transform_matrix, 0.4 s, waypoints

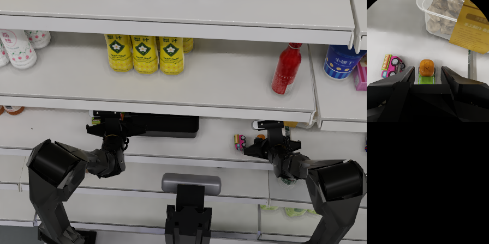R 343 -205 61, 66 13 -74, 19 -98 0, 37. L 370 216 118, 89 7 -45, -8 100 0, 34. Camera -255 -9 1248, 48 3 -88, 7 -100 0
right matrix: 0.723 0.194 0.663 0.343 0.144 -0.981 0.130 -0.205 0.676 0.001 -0.737 0.061; gripper: 0.037
left matrix: -0.446 -0.079 0.892 0.370 -0.037 0.997 0.069 0.216 -0.894 -0.003 -0.447 0.118; gripper: 0.034

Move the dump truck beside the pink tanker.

right matrix: 0.723 0.194 0.663 0.343 0.144 -0.981 0.130 -0.205 0.675 0.002 -0.738 0.061; gripper: 0.035
left matrix: -0.513 -0.325 0.794 0.345 -0.119 0.944 0.309 0.331 -0.850 0.064 -0.523 0.066; gripper: 0.028
